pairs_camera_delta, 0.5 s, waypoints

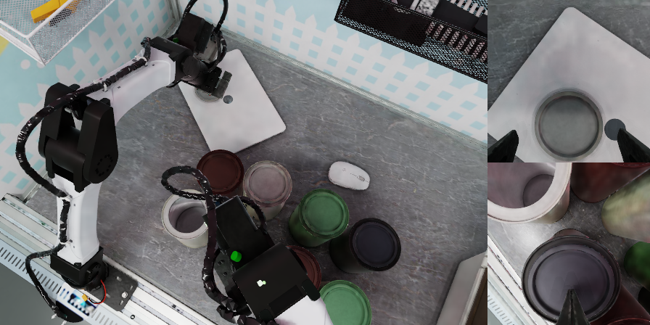R -7 169 583, -15 15 98, 85 -49 20, 0. L -95 -223 841, 20 -8 98, 89 42 -15, 99. Camera 762, 2 -37 -93

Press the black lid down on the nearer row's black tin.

R: position x=+6 y=+13 z=+1 rotation rx=-2.3 ry=+1.2 rz=-0.5 | L: position x=+0 y=+0 z=+0 rotation rx=+0.0 ry=+0.0 rz=+0.0 grip=+1
